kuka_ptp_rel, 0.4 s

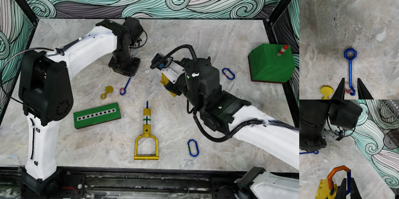R joints 40 78 44 11 14 -34, 351 -67 208, 84 39 -37, 54 -61 59, 6. L joints -28 132 111 -64 -1 -9, 412 89 49, 8 -3 -100, -33 -94 0, 20. Camera -2 -18 698, 42 3 -91, 2 -100 -2

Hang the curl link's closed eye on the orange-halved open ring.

R: GRIP(0.0)
L: PTP_REL {A1 0.25, A2 0.48, A3 -1.89, A4 2.59, A5 0.37, A6 0.14}
